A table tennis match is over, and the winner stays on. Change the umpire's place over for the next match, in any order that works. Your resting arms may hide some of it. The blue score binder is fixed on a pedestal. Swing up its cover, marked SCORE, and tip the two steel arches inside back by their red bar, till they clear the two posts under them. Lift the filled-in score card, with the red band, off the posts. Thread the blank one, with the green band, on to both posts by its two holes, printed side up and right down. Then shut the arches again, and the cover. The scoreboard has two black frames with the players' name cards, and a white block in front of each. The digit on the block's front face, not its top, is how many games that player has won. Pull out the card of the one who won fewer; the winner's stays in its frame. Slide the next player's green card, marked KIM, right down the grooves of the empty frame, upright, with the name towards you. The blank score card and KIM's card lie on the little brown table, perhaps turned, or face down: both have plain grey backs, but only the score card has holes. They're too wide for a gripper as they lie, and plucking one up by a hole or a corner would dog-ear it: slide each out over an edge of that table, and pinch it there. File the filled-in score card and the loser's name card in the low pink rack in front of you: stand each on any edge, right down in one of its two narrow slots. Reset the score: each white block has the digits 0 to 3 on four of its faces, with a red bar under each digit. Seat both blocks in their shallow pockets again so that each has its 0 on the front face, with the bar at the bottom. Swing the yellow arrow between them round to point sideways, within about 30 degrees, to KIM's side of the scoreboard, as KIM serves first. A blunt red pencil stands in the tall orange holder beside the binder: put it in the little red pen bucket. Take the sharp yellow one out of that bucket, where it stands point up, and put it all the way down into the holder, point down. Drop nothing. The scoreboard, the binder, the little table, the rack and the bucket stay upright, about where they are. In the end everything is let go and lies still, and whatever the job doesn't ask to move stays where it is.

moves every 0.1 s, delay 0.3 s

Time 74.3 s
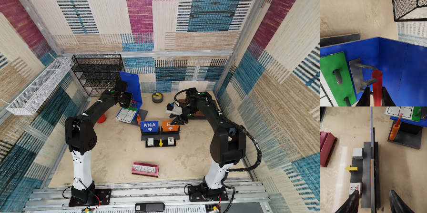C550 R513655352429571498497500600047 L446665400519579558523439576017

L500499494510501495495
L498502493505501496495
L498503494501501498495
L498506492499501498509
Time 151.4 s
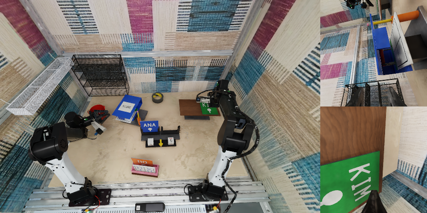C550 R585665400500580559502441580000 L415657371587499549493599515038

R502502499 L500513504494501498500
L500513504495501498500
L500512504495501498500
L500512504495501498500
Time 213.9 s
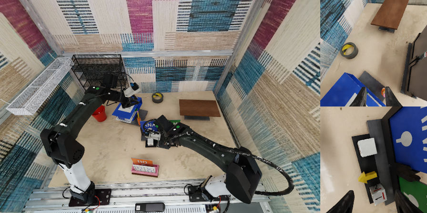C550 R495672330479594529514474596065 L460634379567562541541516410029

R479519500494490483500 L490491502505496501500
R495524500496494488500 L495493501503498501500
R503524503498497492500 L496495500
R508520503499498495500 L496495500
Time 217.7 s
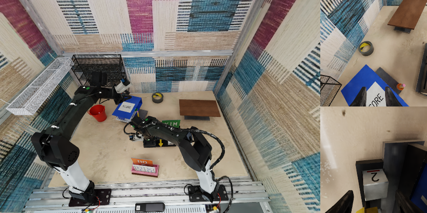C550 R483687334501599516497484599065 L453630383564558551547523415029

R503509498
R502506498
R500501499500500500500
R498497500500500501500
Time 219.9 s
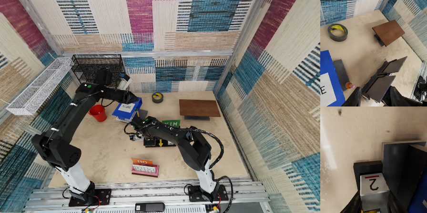C550 R483687334501599517497484599038 L464626369573560532566451443046

R506433510546461516490 L522495469456486488500
R495432506548459520490 L521494468456486489506
R489431500548457522490 L520496468455486490500
R491426499550457525490 L518496468455486491506
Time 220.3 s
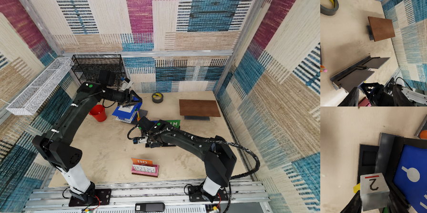C550 R490670331482590540473456586038 L471623360577560521563425481054

R493420499552457527490 L516495468456486492505
R498416500554460528490 L516493467455486494506
R499412497555461530490 L516491466455486495500
R497417494552463528490 L516489464455486495500
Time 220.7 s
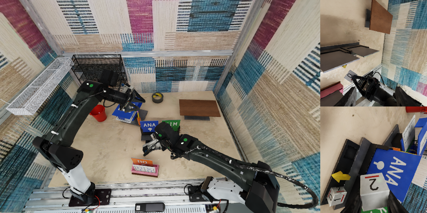C550 R493658330452566557458425552038 L475621353580559512557419515061

R497423489549464526490 L515493465453486496500
R496433484544467522490 L514495466454486498500
R498443480539470518490 L513491466456486499500
R499458480530477512490 L519495472467490499500
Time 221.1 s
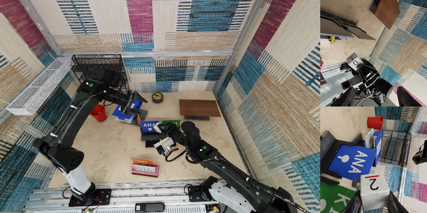C550 R498640335420521557474404499038 L479618344582557501547432557065

R501470482522484509490 L524500477477492499500
R500478484515489506490 L525507482485497499500
R500485487510493504490 L523511486491499500500
R500486491508496503490 L515508495495500500500
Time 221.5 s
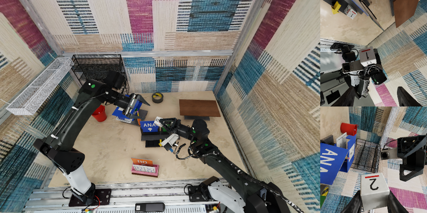C550 R498630334409497541490405471038 L484616336582556493538454580065

R501485494508499503490 L509506498497500500500
R501487495507500503490 L504503500
R501488496506500503490 L502503499
R501488496506500503490 L502504498
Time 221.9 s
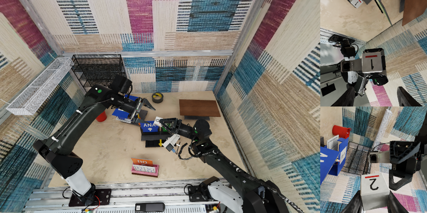C550 R498628333407493536493406465038 L489618333583555490537459583065

R501489496505500503490 L502504497
R501490496505500503490 L502504497497500501500
R501490496505500502490 L502504497497500501500
R501491496504500502490 L501504497497500501500
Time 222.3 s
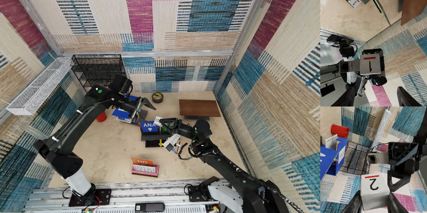C550 R498627332407493536493407464038 L489618333583554491537458583065

R501491496504500502490 L501503496
R501491496504500502490 L501503496
R501491496504500502490 L501502496
R501491496504500502490 L501503496
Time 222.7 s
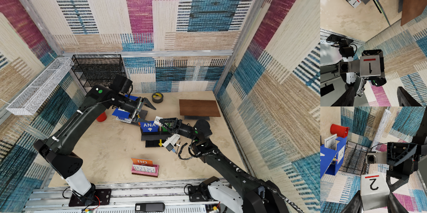C550 R498627332407492536494407464038 L490618333583554491536459584065

R501491496504500502490 L502503496
R501491496504500502490 L502503496
R501491496504500502490 L501503496
R501492496504500502490 L501503496
R501494497503500502490 L501503496
R501497498 L501503496
L501503496
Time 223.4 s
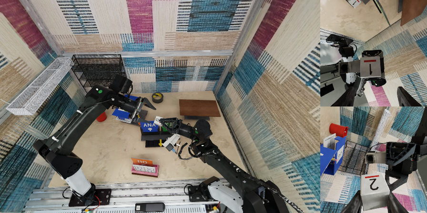C550 R498626332407491536494408462038 L490618333583554491536459584065

L501503496
R500502499 L502503496
R500503499 L501503496
R500503500 L500503497
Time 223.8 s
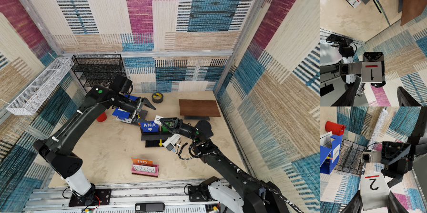C550 R498624332407489536495409459038 L490618333583554491536459584065

R500503500 L501503497
R500502500 L501503497
R500503500 L501503497
R501503500 L501503497
R500503500 L501503497
R500503500 L507501496497503496500
R500503500 L513499495497505490500
R501503500 L517501495496505487500
R500503500 L517499495498505485500
R500503500 L515494497500504485500
R500503500 L512491497501504488500
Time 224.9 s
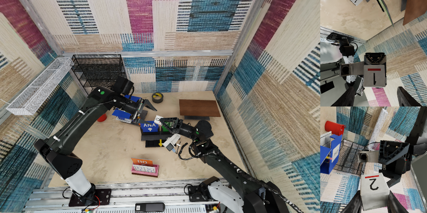C550 R498624332407489536495409459038 L492622332585551487536462585065

R500503500 L509491498501503490500
R500503500 L508493497501503492500
R500503500 L505496496500503494500
R500503500 L504494497501503495500
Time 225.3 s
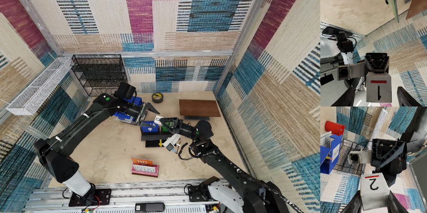C550 R498624332407489536495409459038 L495623331589544484534462586065

R500503500 L503492498501502496500
R500503500 L502495500501501497500
L501497502502500498500
L501497501
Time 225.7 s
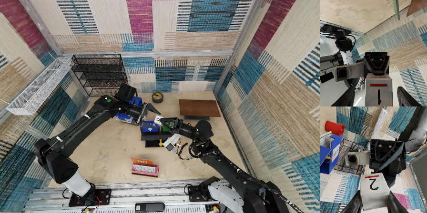C550 R498624332407489536495409459038 L496624331589542483534462586065

L501497501
L501496501
L501495500
L501495500
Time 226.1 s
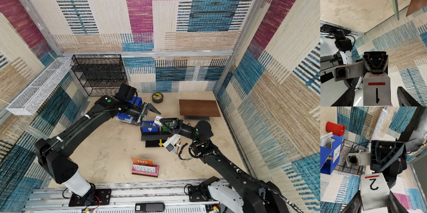C550 R498625332407489536495408460038 L496624331589542483534461586065

L501495500
L501495500
L501495500
L500496500
L500497500
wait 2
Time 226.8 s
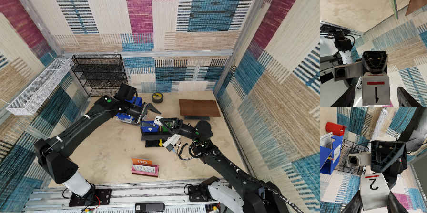C550 R498625332407489536496408460038 L496624331590541484534460585065

hold
hold
L500500500500500500460
L500500500500500500460
R500500500500500500522 L500500500500500500460
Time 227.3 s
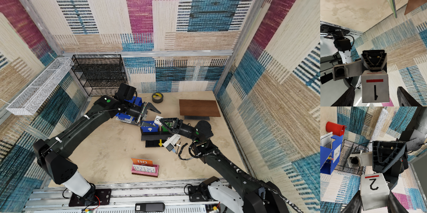C550 R498625332407489536495408460038 L496623331590541484533459585065

R500500499500500500522 L500500500500500500465
R500500499500500500521 L500500500500500500465
L500500500500500500465
hold
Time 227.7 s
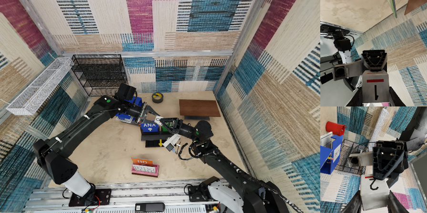C550 R498625332408489536496409460058 L496623331590541484533459585036

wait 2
R510503492498498499500
R520504484498496499500
R534506482498498499500
R540508484498499499500
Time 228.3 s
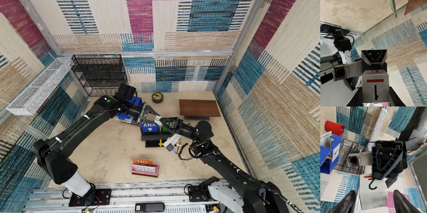C550 R499624331408488536496409459059 L496623331590541484533459585036

R542528506488505498500 L496520502509503509490
R541547526479510498500 L492539504518506518490
R543557540475516499500 L485562502530511531490
R546559545474520500500 L479578502538515540490
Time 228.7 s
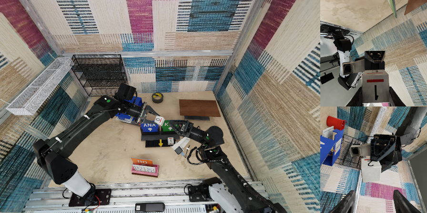C550 R511624329410487541494409458059 L496623331590541484534459585036

R544550541477518500500 L478573504544514545490
R541538537482517501500 L477563507549511546490
R530528528487512501500 L477557509550508546490
R521519521490508501500 L477550511552506545490
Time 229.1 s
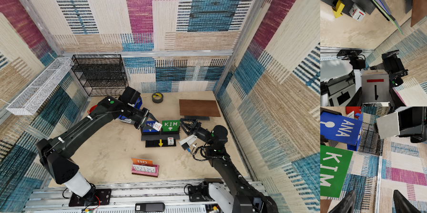C550 R528642342421500562487402485059 L493640329572569493557448564036

R511508512495504500500 L479553516552508545490
R505502507 L481560521550510547490
R501501503498499500500 L482563526544513545490
R499502500498498500500 L484561529538515543490
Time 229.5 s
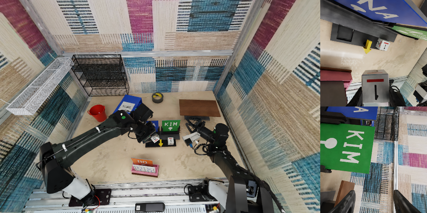C550 R536650349429508570488401499059 L489659324538591520585458531036

R499502500498498500500 L485550533528511532490
L485539534520506523490
L489525530513502513490
L492519526508500508490
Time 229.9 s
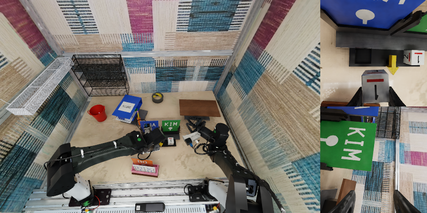C550 R536650349430508571488401499059 L485681325508588546599489504036

L493515519505500507490
L492511513504499507490
L493505509504499506490
L493501508505499505490
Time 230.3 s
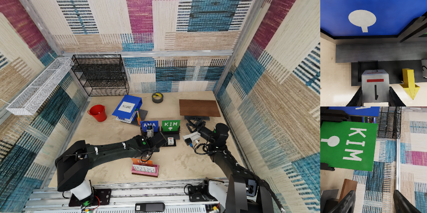C550 R536651349430509570488401500059 L484686330505585552600494501036

L492502507505499505490
L492502507504499506490
L492502507504499506490
L493500507504499506490
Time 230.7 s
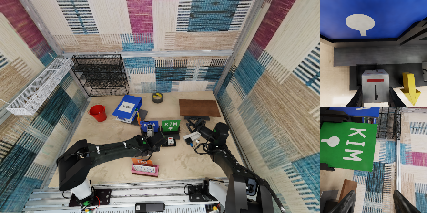C550 R536651349429509569488401501059 L485687331505585553600493501036

L493500507504499506490
L493500507504499506490
L493500507504499506490
L493501507504499506490
L494501506503499505490
L495502504502499504490
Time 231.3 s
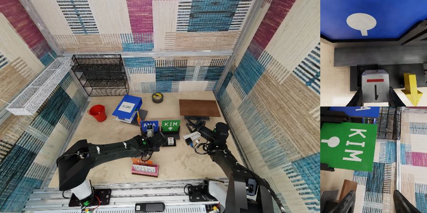C550 R536651349429509569488401501059 L484687332504584554600494502036

L497503503501500503490
L497503502501500503490
L497503502
L497503502
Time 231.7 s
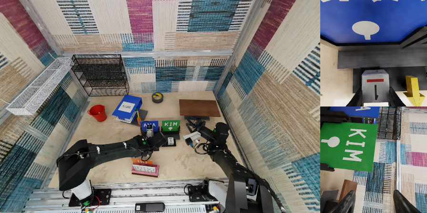C550 R536651349429509569488401501059 L483686333503583556600496502036

L497503502
L497503502
L498503502
L498503501
L498504501
L499504500
L499504500
L499504500
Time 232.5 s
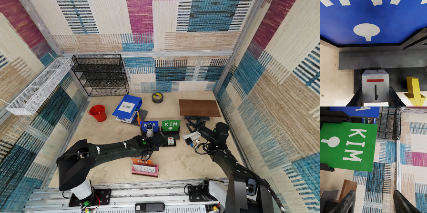C550 R536651349429509569488401501059 L483686333502582557600497502036

L498504500
L499504500
L499503500
L499503500
L499503500
L499502500
L498503500
